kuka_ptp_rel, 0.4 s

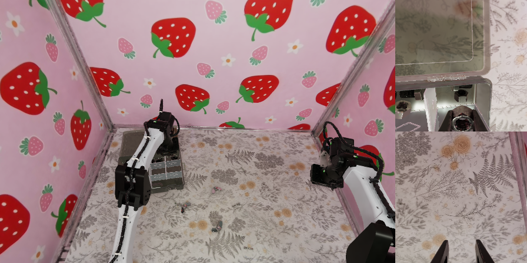R joints -13 94 81 -58 1 0, 357 -394 161, 31 -8 -95, -25 -97 0, 31. L joints -10 146 140 -71 4 -21, 529 197 74, 21 -11 -97, 16 -98 15, 23. Camera -55 53 890, 67 2 -75, 3 -100 0

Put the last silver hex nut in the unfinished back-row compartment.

L: PTP_REL {A1 0.03, A2 1.57, A3 -0.57, A4 0.74, A5 0.12, A6 -0.10}
L: GRIP(0.0)
